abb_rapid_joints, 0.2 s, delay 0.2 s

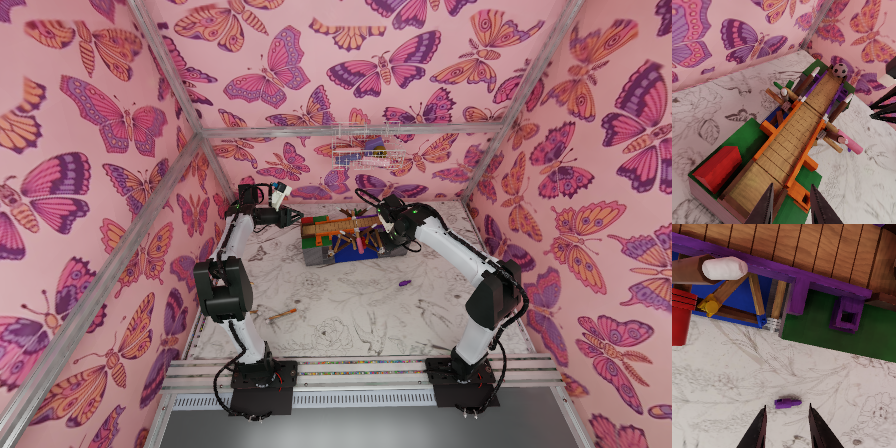R joints 31 103 98 -66 14 8, 369 -128 186, 39 -5 -92, 32 -93 19, 28. L joints 5 106 92 -39 60 21, 453 202 247, 38 -84 -39, -73 -53 43, 24. Camera -121 73 886, 64 0 -77, -2 -100 -1
T_ROB_R: MoveAbsJ [31.5,103.3,98.4,-66.5,14.4,7.7], vmax, fine, tool0;
T_ROB_R: g_MoveTo 28.3;
T_ROB_L: MoveAbsJ [5.4,106.2,92.5,-39.0,60.5,21.4], vmax, fine, tool0;
T_ROB_L: g_MoveTo 23.9;

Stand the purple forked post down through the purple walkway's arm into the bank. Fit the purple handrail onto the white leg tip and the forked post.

T_ROB_R: MoveAbsJ [35.8,97.2,85.8,-71.7,17.1,-20.1], vmax, fine, tool0;
T_ROB_R: g_MoveTo 36.0;
T_ROB_L: MoveAbsJ [11.6,93.1,77.3,-50.1,45.5,-0.6], vmax, fine, tool0;
T_ROB_L: g_MoveTo 17.6;
